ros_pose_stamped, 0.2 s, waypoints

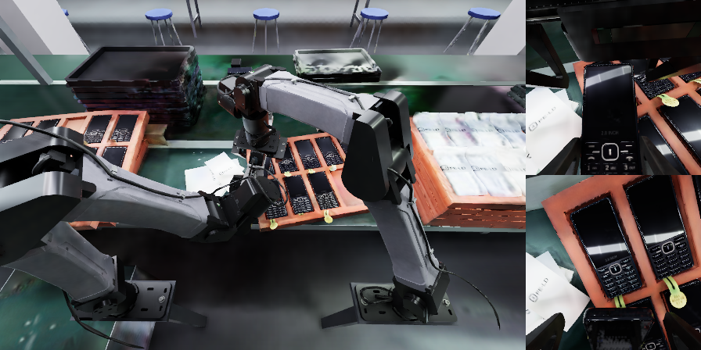R 352 8 99, 22 -6 -97, -20 -98 1, 91. L 281 19 79, 89 -17 -43, -22 -97 -8, 56. Camera -70 -4 557, 61 1 -79, 1 -100 -1
right_pose: {position: {x: 0.3516, y: 0.0081, z: 0.0993}, orientation: {x: 0.988, y: -0.102, z: 0.112, w: 0.017}}
right_gripper: {position: 0.0912}
left_pose: {position: {x: 0.2812, y: 0.0192, z: 0.0785}, orientation: {x: 0.838, y: -0.114, z: 0.534, w: 0.027}}
left_gripper: {position: 0.0556}

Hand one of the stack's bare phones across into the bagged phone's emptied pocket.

right_pose: {position: {x: 0.3479, y: -0.0008, z: 0.1041}, orientation: {x: 0.989, y: -0.105, z: 0.102, w: 0.019}}
right_gripper: {position: 0.0918}
left_pose: {position: {x: 0.2820, y: 0.0212, z: 0.0837}, orientation: {x: 0.836, y: -0.105, z: 0.538, w: 0.027}}
left_gripper: {position: 0.0515}
